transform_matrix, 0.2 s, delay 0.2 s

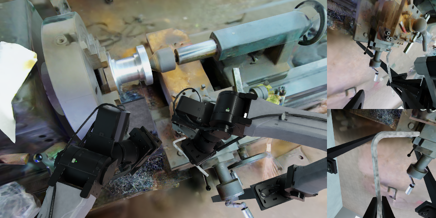R 159 -27 275, -18 26 -95, 28 -91 -30, 9. L 210 83 326, 12 -56 -82, 32 -76 57, 57. Camera 67 93 893, 39 -12 -91, -30 -95 0
right matrix: 0.944 0.277 -0.180 0.159 0.317 -0.913 0.257 -0.027 -0.093 -0.300 -0.949 0.275; gripper: 0.009
left matrix: 0.942 0.316 0.116 0.210 0.324 -0.759 -0.565 0.083 -0.090 0.570 -0.817 0.326; gripper: 0.057

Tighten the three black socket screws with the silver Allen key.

right matrix: 0.974 0.180 -0.137 0.152 0.218 -0.910 0.352 -0.022 -0.061 -0.372 -0.926 0.303; gripper: 0.000
left matrix: 0.923 0.358 0.140 0.223 0.360 -0.674 -0.645 0.038 -0.137 0.646 -0.751 0.310; gripper: 0.056
